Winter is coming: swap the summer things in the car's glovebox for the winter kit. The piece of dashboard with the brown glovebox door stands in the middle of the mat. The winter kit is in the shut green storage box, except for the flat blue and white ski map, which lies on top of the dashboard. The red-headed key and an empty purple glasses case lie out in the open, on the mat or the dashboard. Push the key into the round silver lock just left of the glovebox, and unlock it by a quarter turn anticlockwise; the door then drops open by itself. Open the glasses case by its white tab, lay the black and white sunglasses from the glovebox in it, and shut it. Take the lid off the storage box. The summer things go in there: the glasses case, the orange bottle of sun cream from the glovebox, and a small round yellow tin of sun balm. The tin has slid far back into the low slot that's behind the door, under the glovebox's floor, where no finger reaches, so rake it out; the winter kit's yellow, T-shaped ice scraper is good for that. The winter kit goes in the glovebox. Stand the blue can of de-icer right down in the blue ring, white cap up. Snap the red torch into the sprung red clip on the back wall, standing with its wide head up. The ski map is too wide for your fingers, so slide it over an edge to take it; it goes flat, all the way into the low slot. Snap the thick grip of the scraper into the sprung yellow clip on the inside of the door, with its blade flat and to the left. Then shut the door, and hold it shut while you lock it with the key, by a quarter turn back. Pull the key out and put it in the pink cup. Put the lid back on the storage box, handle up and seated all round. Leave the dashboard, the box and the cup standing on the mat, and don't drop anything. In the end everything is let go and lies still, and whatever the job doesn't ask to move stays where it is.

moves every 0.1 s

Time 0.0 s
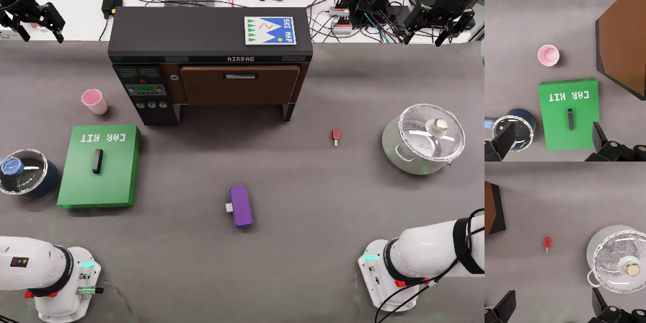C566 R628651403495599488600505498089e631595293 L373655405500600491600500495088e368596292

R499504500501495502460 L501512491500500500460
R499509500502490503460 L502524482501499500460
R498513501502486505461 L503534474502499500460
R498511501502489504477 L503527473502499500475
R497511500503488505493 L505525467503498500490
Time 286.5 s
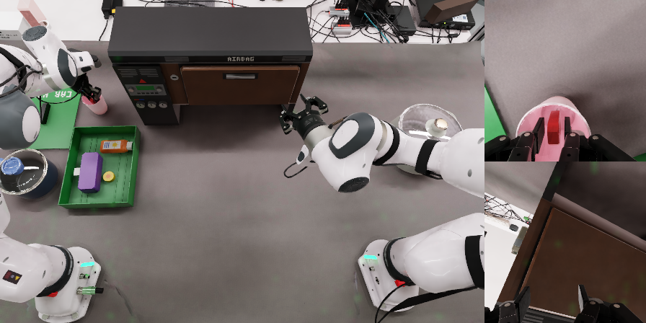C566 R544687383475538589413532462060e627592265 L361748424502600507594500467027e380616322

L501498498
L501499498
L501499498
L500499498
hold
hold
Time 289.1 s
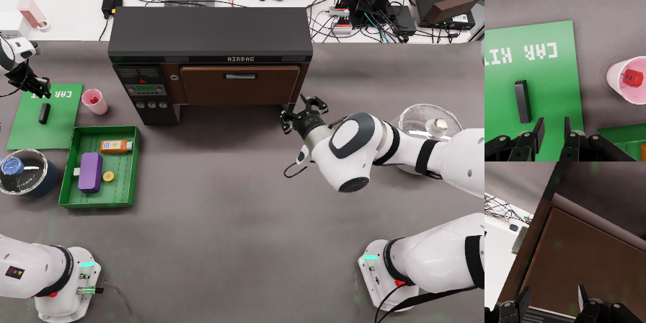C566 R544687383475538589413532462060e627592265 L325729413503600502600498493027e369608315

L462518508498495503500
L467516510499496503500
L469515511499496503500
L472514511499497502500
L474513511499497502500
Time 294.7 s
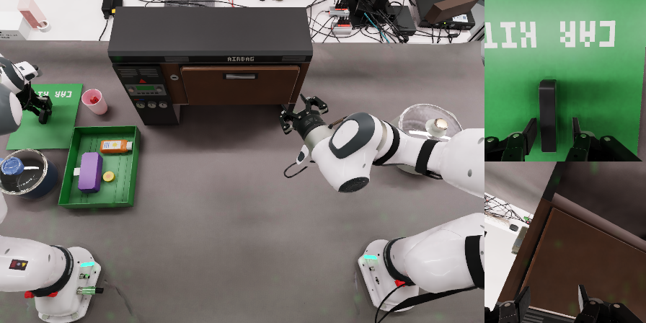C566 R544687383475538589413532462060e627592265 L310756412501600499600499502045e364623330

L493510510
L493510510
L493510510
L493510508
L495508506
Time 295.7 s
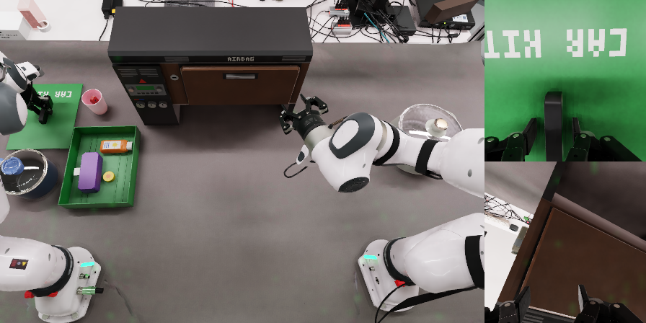C566 R544687383475538589413532462060e627592265 L308759415499600500600501502045e364627332

L501497498
L501497497
L501497497
L502497498
L502497498
L502497498
L502497498
L502498497
L502499497
L502500496
L502500496
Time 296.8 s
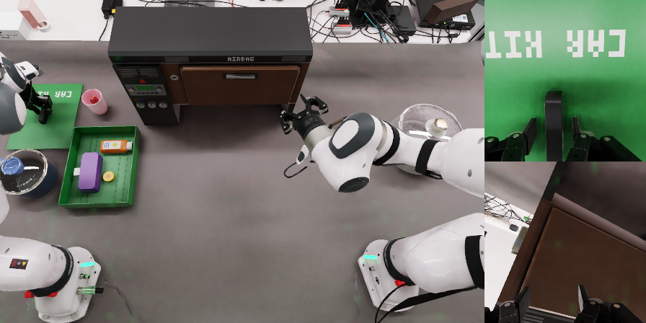C566 R544687383475538589413532462060e627592265 L308758415500600500600500503045e364626332

L501500497
hold
hold
hold
hold
L501500501500500500460
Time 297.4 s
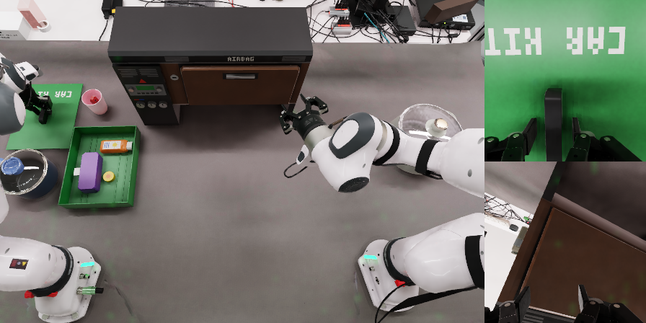C566 R544687383475538589413532462060e627592265 L308758414500600500600500503045e364626332

L501500501500500500460
L501500501500500500460
L500500501500500500474
L500500500500500500481
L500500500500500500481
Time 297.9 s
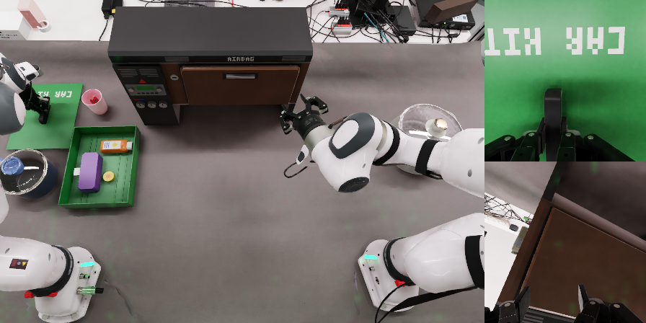C566 R544687383475538589413532462060e627592265 L309758414500600500600500503019e364625331

L500500500500500500481
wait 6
L499484502
L498468504
L497452506
L495439507
L495427504
L497421500
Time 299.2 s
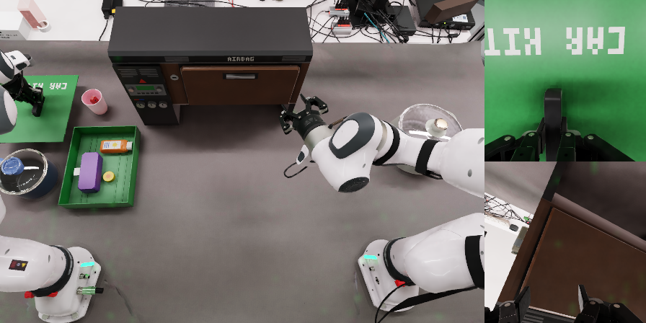C566 R544687383475538589413532462060e627592265 L309743416502600500600498501019e364619326

L501418495
L505416492
L513433483
L521450476
L526465470
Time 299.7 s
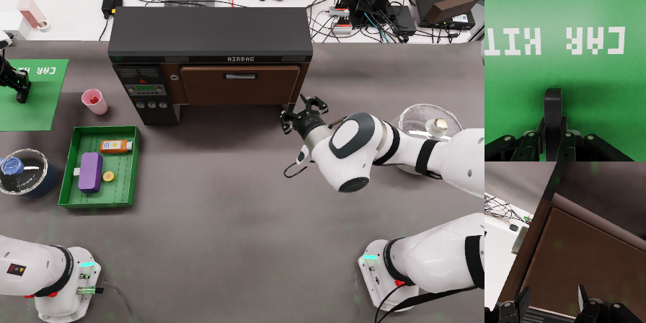C566 R544687383475538589413532462060e627592265 L314719412502600500600498501019e366607314

L530479466
L532485465
L532488465
L521489476502498502490
L521488477503498501490
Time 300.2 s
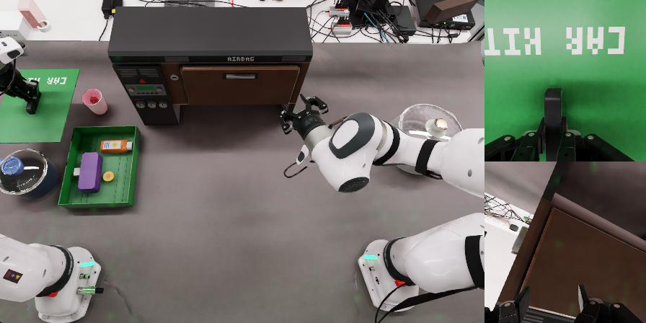C566 R544687383475538589413532462060e627592265 L327717400502600497600498501019e367600301

L521487477503498502490
L524486474503498503490
L519486481503498502490
L522485481504498501490
L523486479504498501490
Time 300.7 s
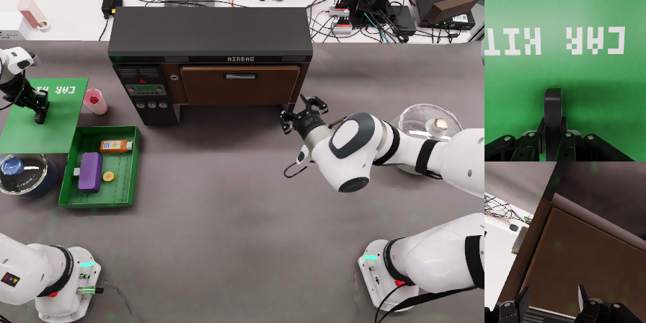C566 R544687383475538589413532462060e627592265 L338717389502600496600498501019e364595289

L526486476504498502490
L521486483504498502490
L524485483504498501490
L525485482505498501490
L528485479505497501490
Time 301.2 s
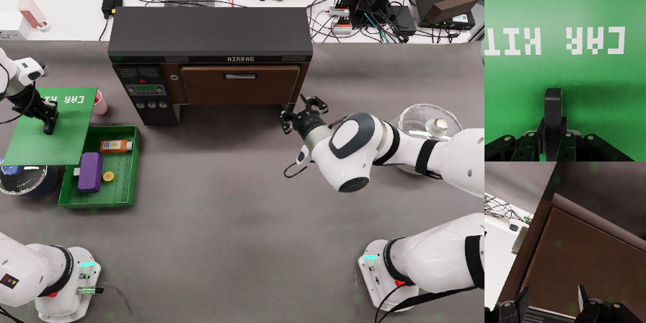C566 R544687383475538589413532462060e627592265 L348717379502600495600498501019e359592277

L521486486505497501490
L523485484505498501490
L524485483505498502490
L528485480504498502490
L521485486504497502490
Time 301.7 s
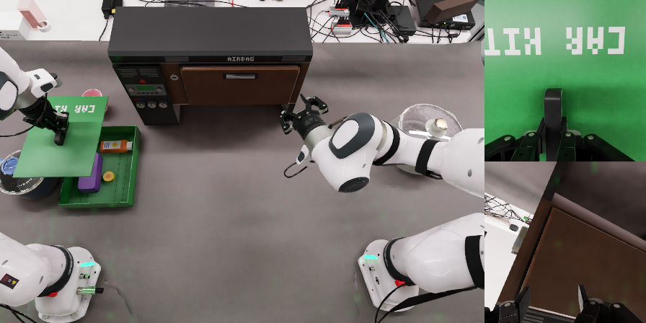C566 R544687383475538589413532462060e627592265 L360716369502600495600498500019e355592266

L522486484504497501490
L522487482504497501490
L526487478504497502490
L519487485504498502490e496503470
L517497488504498502490e500502480
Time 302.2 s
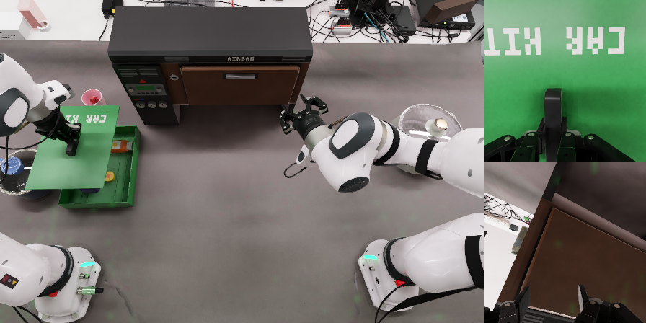C566 R544687383475538589413532462060e627592265 L371716359503600495600497500019e353593258

L515508491504497502490
L513514495504496502490
L513523498504496501490
L512528502504497501490
L510528506503497501490
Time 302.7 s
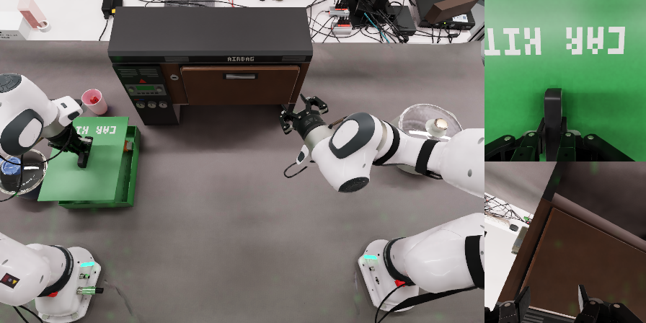C566 R544687383475538589413532462060e627592265 L376724353503600497600497500019e354593257

L508529509502497502490
L507528513502496502490
L505523515502496502490
L503520516501496502490
L502517516501496501490
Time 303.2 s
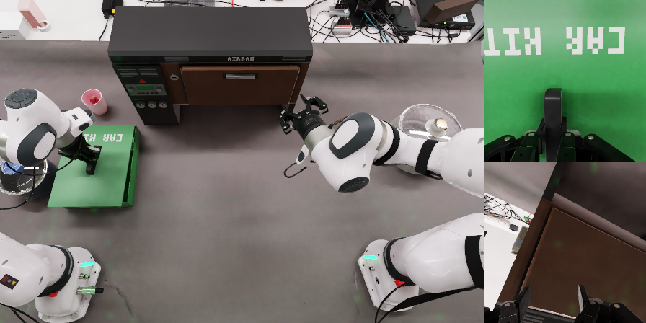C566 R544687383475538589413532462060e627592265 L379734351502600497600498500019e357592264

L501514517502496501490
L501509517502497501490
L501508516502497500490
L501507516502497500490
L500508516502497500490
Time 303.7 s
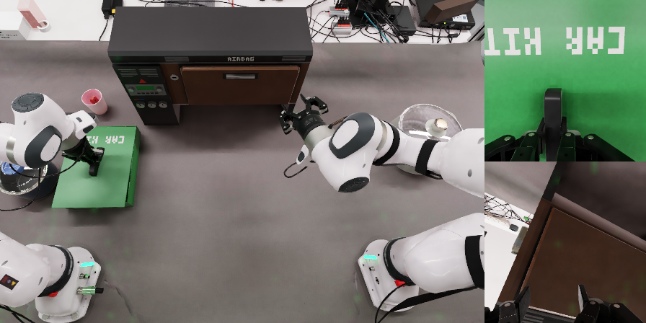C566 R544687383475538589413532462060e627592265 L379739351501600497600499501019e360592270

L500509516502498500490
L499510515
L499507515
L499504515
L499502515
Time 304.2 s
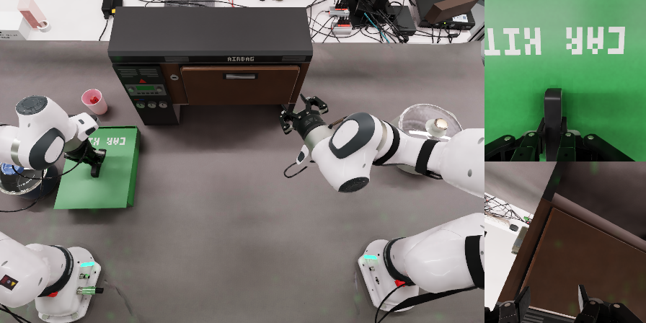C566 R544687383475538589413532462060e627592265 L379742351501600497600499501019e362592273

L499500516
L499499516
L498499514
L498500512
L499500508
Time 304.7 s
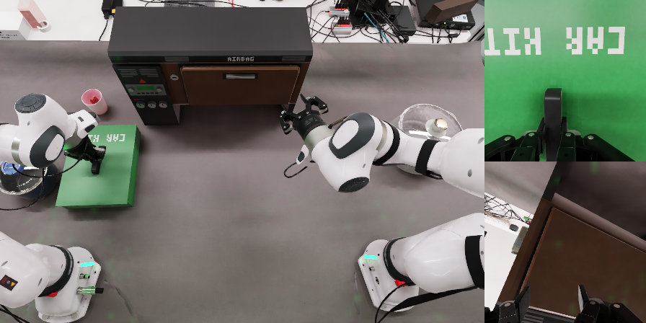C566 R544687383475538589413532462060e627592265 L379742354502600499600498502019e362592274

L500501504
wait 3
L500498499
L500498499
L501501499
L501503500
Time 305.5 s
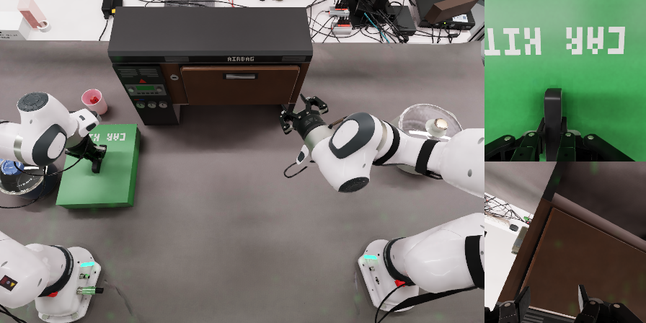C566 R544687383475538589413532462060e627592265 L379742355501600499600499502019e364592276

L502505500
L501508500
L501509500
L499510501
L496509502
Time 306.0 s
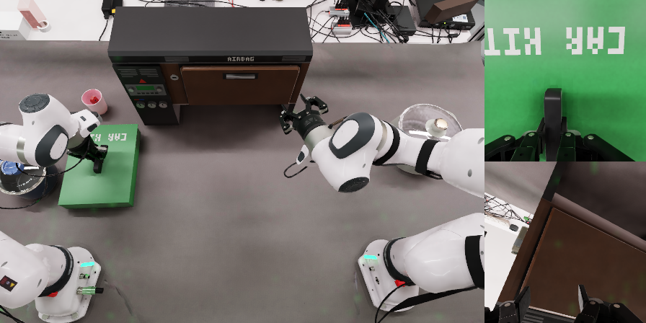C566 R544687383475538589413532462060e627592265 L379744356502600499600498503019e365592278

L493507504
L492506505
L491506506
L491506506
L490506507
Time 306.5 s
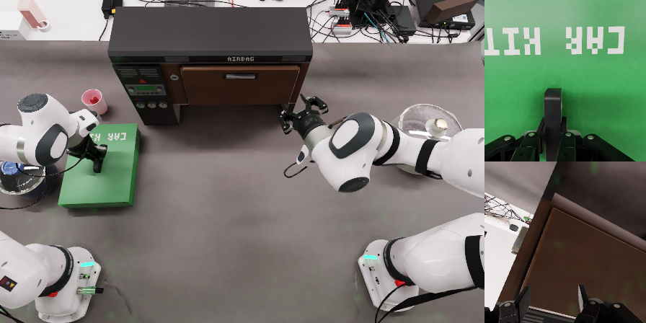C566 R544687383475538589413532462060e627592265 L379744356503600499600497503019e365592279

L491507505500500502490
L493508504
L495507501500500503490
L497507498500500503490
L497507498500500503490
L497507498500500503490
L497507498500500503490
L497507498500500503490
L497507498500500503490
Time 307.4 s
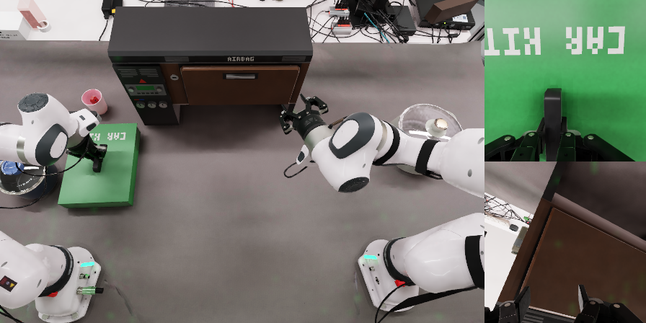C566 R544687383475538589413532462060e627592265 L379744357502600500600498503019e365592279

L497507498
L497507498
L497507498
L497507498
L494503498
L491499497
L489497497
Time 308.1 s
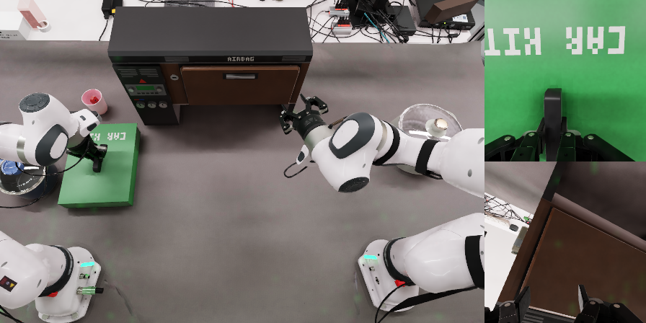C566 R544687383475538589413532462060e627592265 L378744357501600500600499503019e365592279

L486496497
L485497497
L485499497
L486501497
L490502497
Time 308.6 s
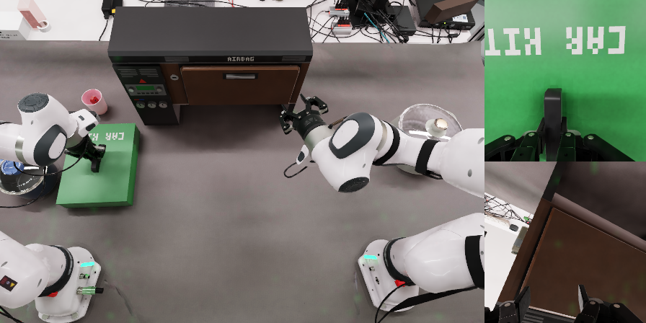C566 R544687383475538589413532462060e627592265 L377744357500600500600500503019e365592279

L495504497501500501490
L498505496
L501505497
L503505497
L503504497
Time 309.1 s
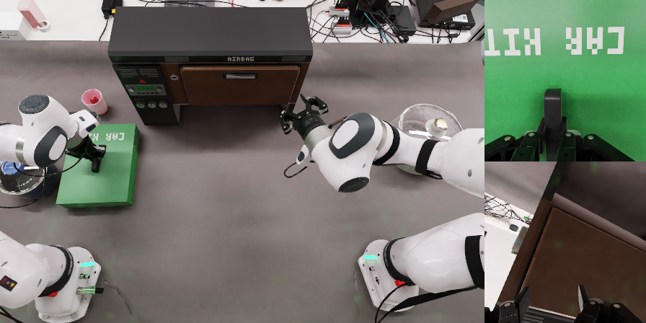C566 R544687383475538589413532462060e627592265 L377745357500600501600500503019e365592279

L503504497
L503504497
L503504497
L503504497
L503504496
L503504497
L503504496
L503504496500500501535
L503504497500500501535
L503504496500500501535
L501504495499500501525
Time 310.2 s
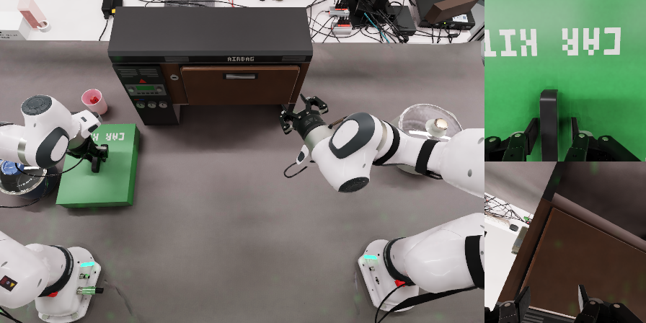C566 R544687383475538589413532462060e627592265 L378746357499600501600501503048e365592280

L498503495499500500512
L497500497
L497499499
L497498500
L497498500
L498498500
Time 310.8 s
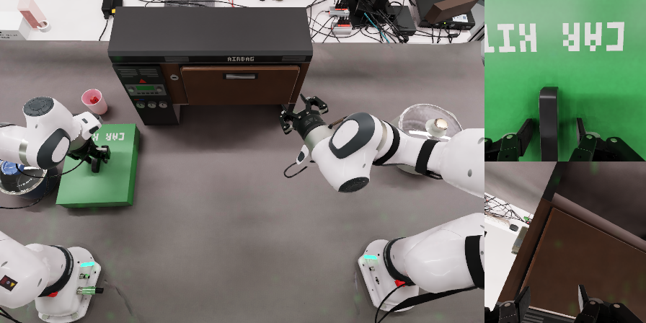C566 R544687383475538589413532462060e627592265 L378746356499600501600501503054e366593281

L499498500
L500498500
L500481501
L500463502
L500447503
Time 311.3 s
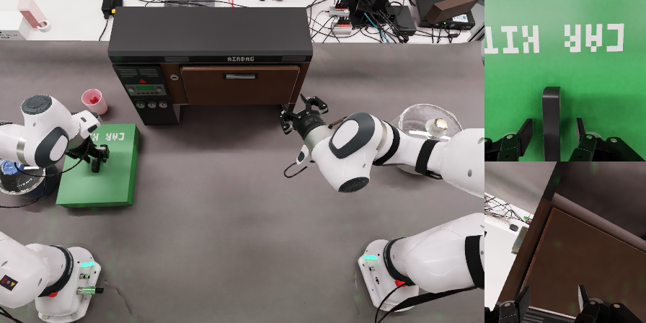C566 R544687383475538589413532462060e627592265 L377744356499600500600501502054e364592277

L501435504
L502430503
L502430501
L502449499
L501468499
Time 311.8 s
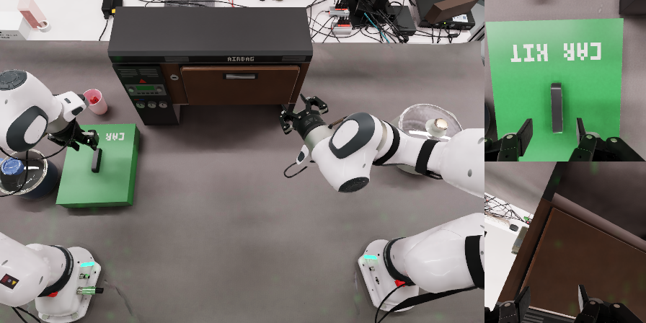C566 R544687383475538589413532462060e627592265 L377723358502600501600498501054e355592260

L500485498
L500494498
L500497498498499502500
L500497498498499502500
L500496499
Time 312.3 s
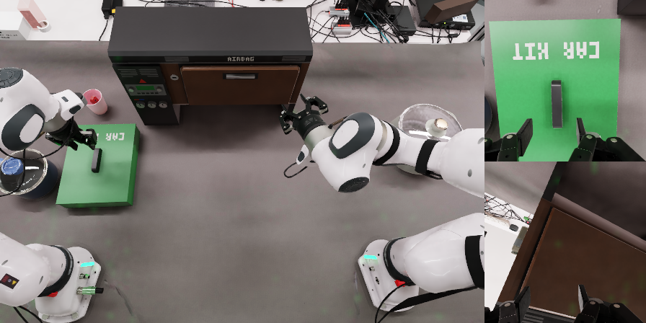C566 R544687383475538589413532462060e627592265 L378721357501600500600499502054e354592258

L500496501
L499497502
L499498501
hold
hold
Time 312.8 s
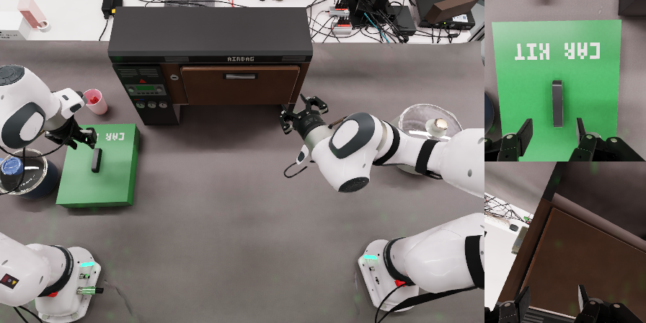C566 R544687383475538589413532462060e627592265 L378720358500600500600500502054e355592258

hold
hold
hold
hold
hold
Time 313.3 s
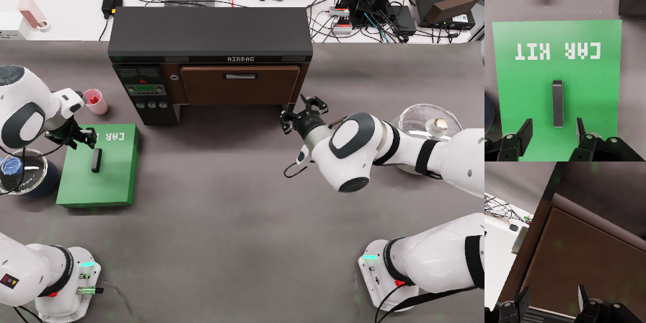C566 R544687383475538589413532462060e627592265 L377720358500600500600500503054e355592258

hold
hold
hold
hold
hold
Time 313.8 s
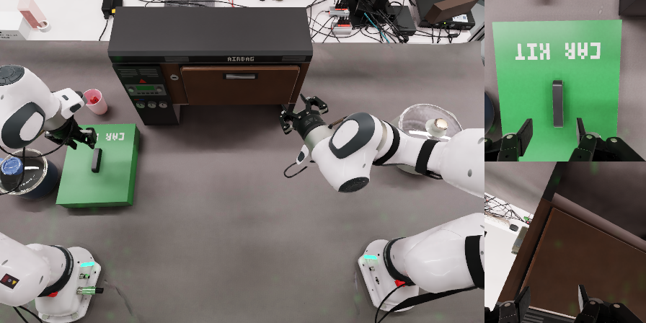C566 R544687383475538589413532462060e627592265 L377720358500600500600500503054e355592258

done
